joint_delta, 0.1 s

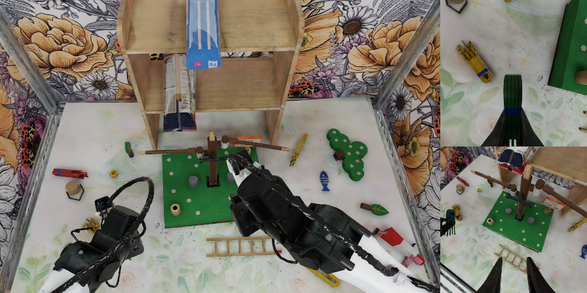R joints 52 81 88 -54 15 15, 264 -39 298, 63 36 -69, 50 -87 0, 30. L joints -26 61 41 -46 -17 -43, 237 241 104, 48 8 -87, 33 -94 9, 14. Camera -8 14 926, 53 -2 -85, -2 -100 1

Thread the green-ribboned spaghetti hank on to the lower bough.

R500500500500500500499 L493475459675425573496
